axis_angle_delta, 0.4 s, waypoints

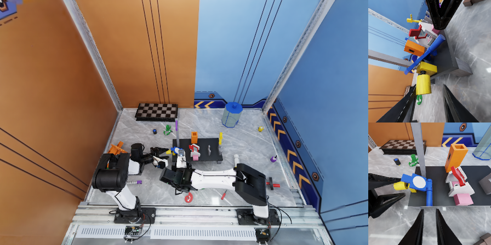R 245 75 104, 85 2 -53, 3 -100 0, 21. L 314 168 73, 45 -85 -27, -54 -2 -84, 46. Camera -131 52 897, 64 1 -77, 1 -100 -1

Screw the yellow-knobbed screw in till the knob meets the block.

right position: 0.0 0.0 0.0; rotation: 0.96 -0.10 -0.25 0.1; gripper: 2.1
left position: -2.4 -0.4 0.2; rotation: -0.14 0.98 -0.10 31.5; gripper: 4.6
